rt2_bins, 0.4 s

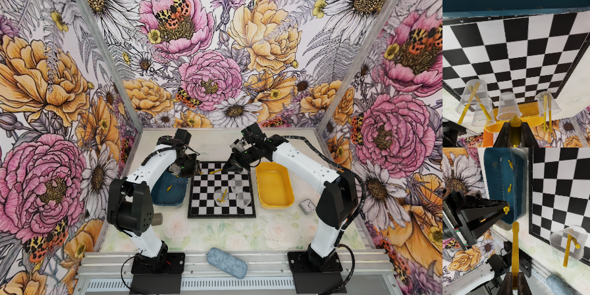R 308 42 221, -3 75 -66, -6 -66 -75, 6. L 330 162 150, 11 -40 -91, 99 -5 14, 11. Camera -126 68 879, 64 -1 -77, -1 -100 1

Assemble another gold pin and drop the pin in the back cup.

0 128 128 129 129 128 128 255 128 128 129 127 128 128 255
